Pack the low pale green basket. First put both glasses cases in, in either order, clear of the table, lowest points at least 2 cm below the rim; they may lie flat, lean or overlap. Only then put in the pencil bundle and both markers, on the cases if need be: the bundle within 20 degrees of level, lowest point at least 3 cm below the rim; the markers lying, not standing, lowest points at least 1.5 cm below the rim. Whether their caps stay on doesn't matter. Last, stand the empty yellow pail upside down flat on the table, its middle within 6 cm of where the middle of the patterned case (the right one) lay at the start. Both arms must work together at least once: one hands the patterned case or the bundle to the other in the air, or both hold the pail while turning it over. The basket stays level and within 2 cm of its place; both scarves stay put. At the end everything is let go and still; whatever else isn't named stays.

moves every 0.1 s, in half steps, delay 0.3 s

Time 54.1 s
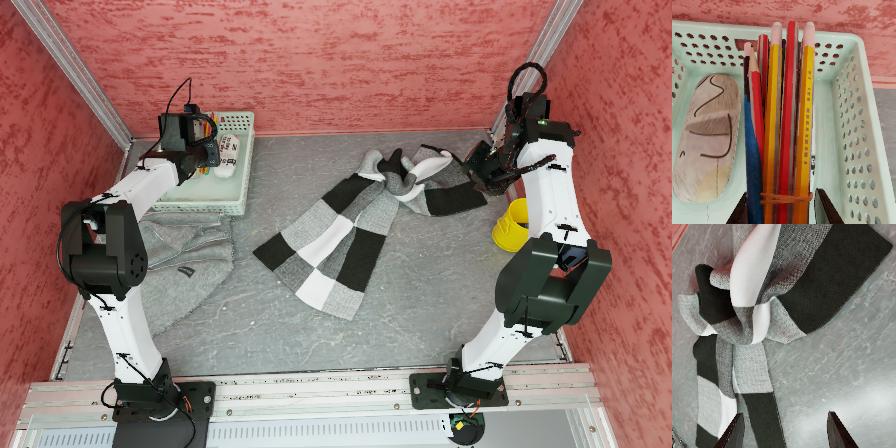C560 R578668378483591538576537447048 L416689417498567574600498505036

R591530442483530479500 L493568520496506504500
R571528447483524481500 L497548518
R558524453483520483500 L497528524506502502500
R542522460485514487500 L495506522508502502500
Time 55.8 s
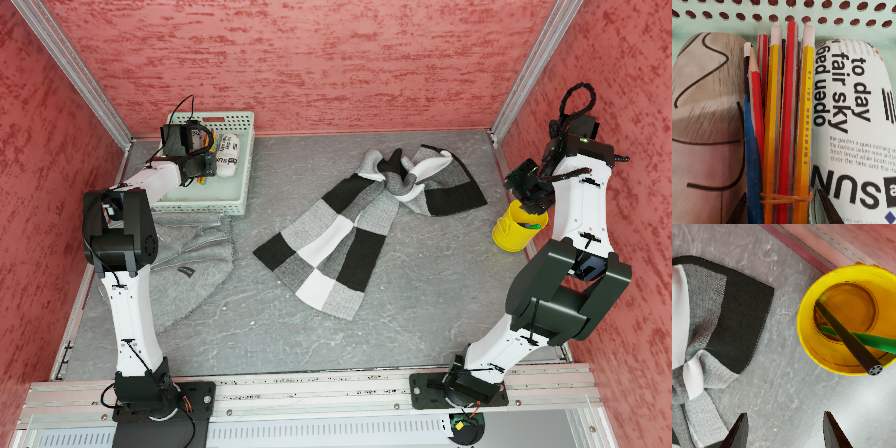C560 R602672370503594535562525426044 L409708423498573568600500504036

R509512476488504493500
R509512476490502496500
R509512476490502496500
R509512476490502496500
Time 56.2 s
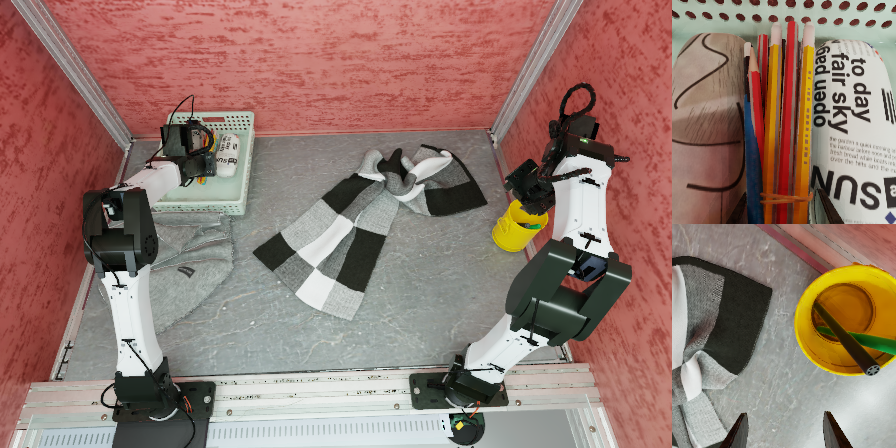C560 R603672370503594534562525426044 L409708423498573568600500503036

R507512478490502496500
R507512478490502496500
R507512478490502496500
R507512478490502496500
R507512478490502496500
R507510480490502496500
R505508482492502496500
R503504488494502498500
R502504490
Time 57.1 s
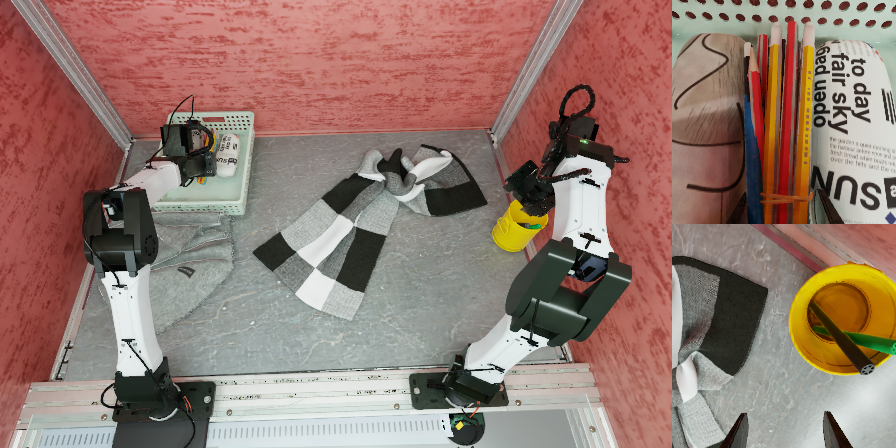C560 R603673368505595532562523425044 L409708423498573568600500503036

R502502492
R500502494
R500502494
R504508500492492500500
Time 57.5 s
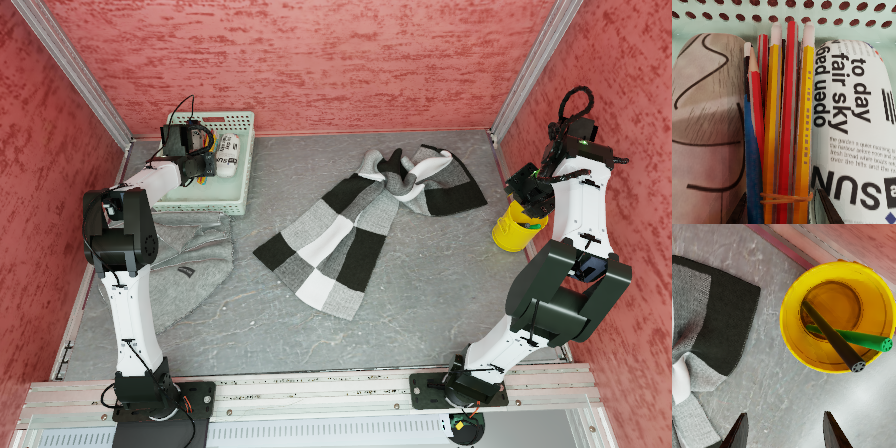C560 R604673368506595531562521424044 L409708423498573568600500503036

R508512504486482497500
R511520515478472497495
R515530523474464497495
R515544519468458496500
R512548511466456498500
R510546508466454498500
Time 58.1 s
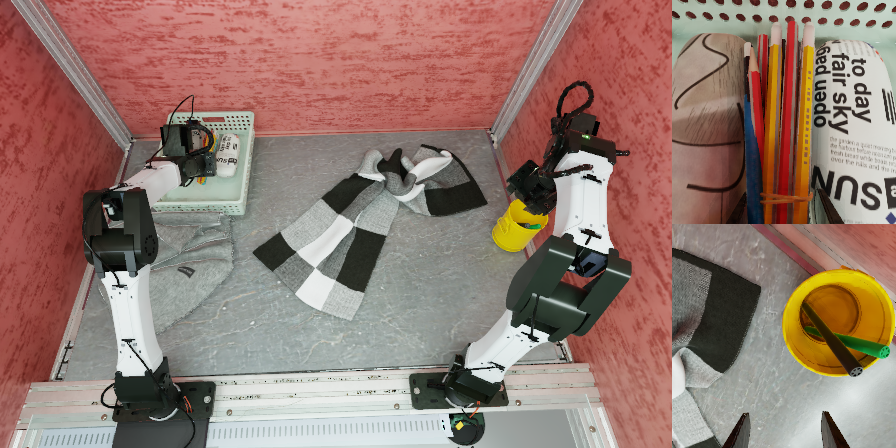C560 R605673369505596528568518428040 L409708423498573568600500503036

R508546508466452500500
R506550504466452502500
R504554502466450504500
R498560496472460505500
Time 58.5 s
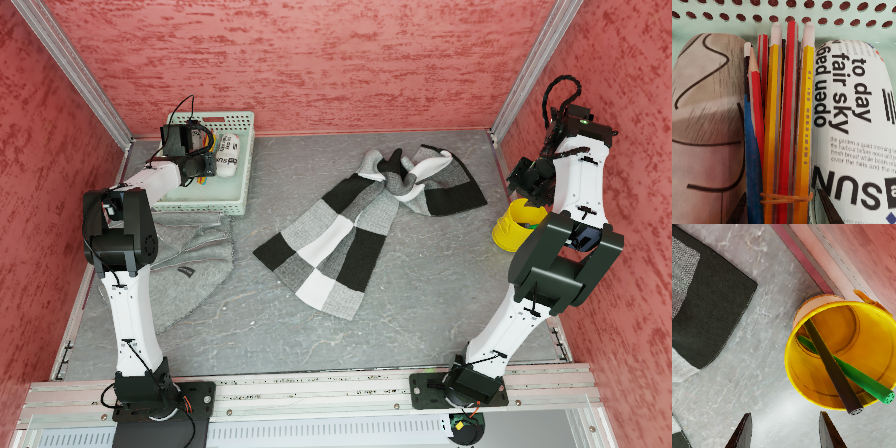C560 R607678373503598517581508441039 L409708423498573568600500503036

R496560492476470505500
R494556490482480505500
R494554492484486505500
R494556492486490505500
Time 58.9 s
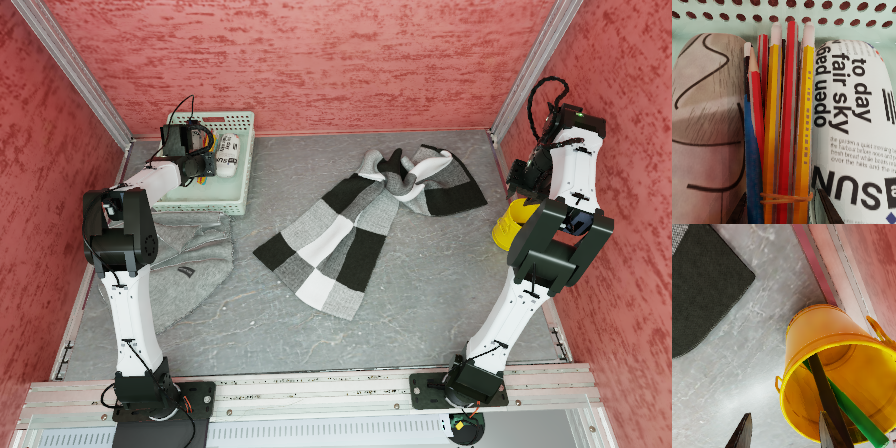C560 R609683376501600507591502458039 L409708423498573568600500503036

R494556496488492505500
R496554496490494504500
R496552498490496504500
R496550500492496504500
